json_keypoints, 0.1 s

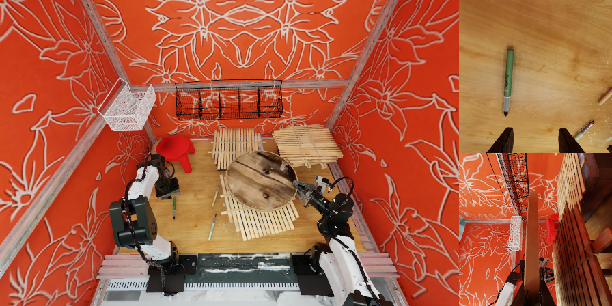R 255 -220 229, 76 65 0, 0 0 -100, 9. L 275 325 111, 7 -16 -98, 34 -92 18, 42. Camera -159 35 909, 66 2 -75, 0 -100 -3
{"right": {"points": [163.1, -297.2, 229.4, 254.8, -219.7, 243.8, 254.7, -219.7, 214.5]}, "left": {"points": [267.3, 344.1, 228.9, 286.1, 295.7, 116.3, 264.9, 353.4, 105.3]}}

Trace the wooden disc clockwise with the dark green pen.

{"right": {"points": [163.2, -297.3, 229.3, 254.9, -219.8, 239.0, 254.8, -219.8, 219.0]}, "left": {"points": [253.7, 350.1, 198.1, 231.4, 313.0, 82.2, 219.1, 372.1, 81.3]}}
